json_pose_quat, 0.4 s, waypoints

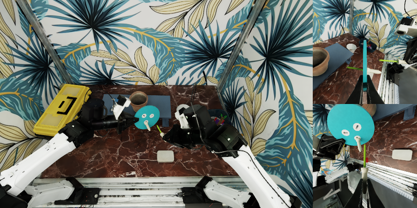R 156 -111 324, 28 65 -70, 1 -73 -68, 10. L 255 19 309, 33 -88 -33, -85 -43 30, 6. Camera -115 -56 882, 62 -2 -78, -1 -100 2
{"right": {"position": [0.156, -0.111, 0.324], "rotation": [0.363, -0.921, 0.048, -0.134], "gripper": 0.010}, "left": {"position": [0.255, 0.019, 0.309], "rotation": [0.402, 0.736, -0.351, 0.416], "gripper": 0.006}}

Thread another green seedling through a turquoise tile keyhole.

{"right": {"position": [0.173, -0.075, 0.350], "rotation": [0.436, -0.894, 0.034, -0.103], "gripper": 0.000}, "left": {"position": [0.255, 0.020, 0.309], "rotation": [0.405, 0.739, -0.346, 0.414], "gripper": 0.000}}
